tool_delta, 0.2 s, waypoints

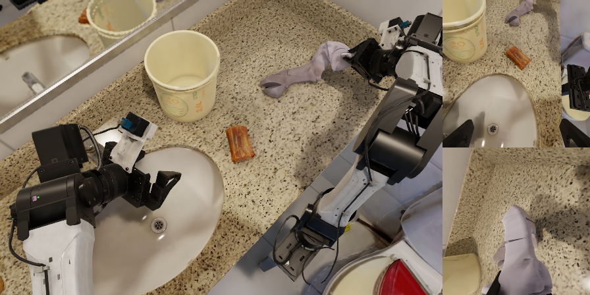R 341 636 564, -37 64 67, 73 65 -21, 30. L -124 549 221, 52 67 53, 81 -18 -57, 94. Camera 796, 0 90 43, 100 0 0

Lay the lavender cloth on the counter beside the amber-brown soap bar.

R485552523518496507494 L500500500501500500501
